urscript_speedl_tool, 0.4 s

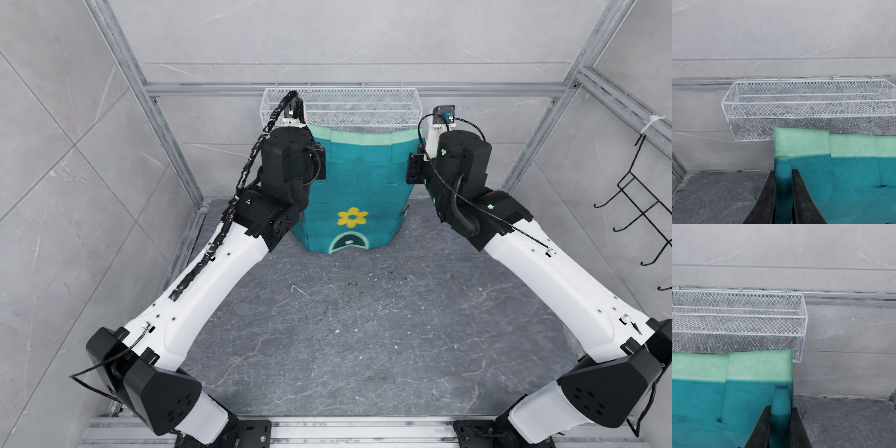R 187 372 520, -2 17 98, 100 -2 2, 11. L -66 352 513, 2 13 99, 100 0 -2, 12. Camera 799, 0 77 64, 100 0 0

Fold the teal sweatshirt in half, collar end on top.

speedl(in_tool([-0.100, -0.002, -0.177, 0.00, -0.53, -0.01]), a=5) # right
rq_move(255) # right
speedl(in_tool([-0.100, 0.005, -0.177, 0.00, -0.53, 0.00]), a=5) # left
rq_move(255) # left
